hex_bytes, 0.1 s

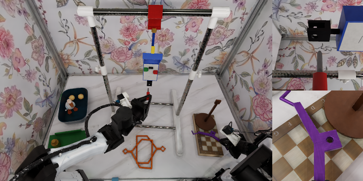R 432 807 327, -42 72 55, 73 -9 68, 11. L 53 580 434, 58 0 81, -1 -100 0, 13. Camera 887, 0 77 64, 100 0 0

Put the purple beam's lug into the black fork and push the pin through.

8667DB8327D3832790FFF800800800800800800FFF
